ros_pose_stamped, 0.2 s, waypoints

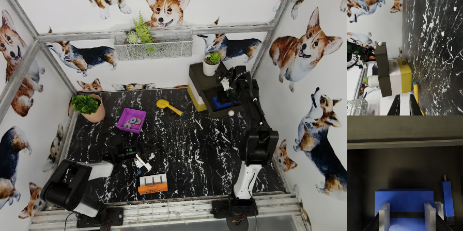R 484 -317 206, 47 10 -88, 22 -98 1, 58. L 274 54 118, 25 -95 -21, -4 21 -98, 13. Camera -110 -26 954, 56 -3 -83, -6 -100 -1
right_pose: {position: {x: 0.4842, y: -0.3174, z: 0.2059}, orientation: {x: -0.963, y: -0.106, z: -0.246, w: 0.024}}
right_gripper: {position: 0.0579}
left_pose: {position: {x: 0.2735, y: 0.0541, z: 0.1180}, orientation: {x: -0.095, y: 0.773, z: -0.622, w: 0.084}}
left_gripper: {position: 0.0131}

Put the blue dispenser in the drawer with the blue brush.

right_pose: {position: {x: 0.4831, y: -0.3164, z: 0.2079}, orientation: {x: -0.963, y: -0.106, z: -0.247, w: 0.024}}
right_gripper: {position: 0.0568}
left_pose: {position: {x: 0.2735, y: 0.0540, z: 0.1178}, orientation: {x: -0.095, y: 0.773, z: -0.621, w: 0.084}}
left_gripper: {position: 0.0124}
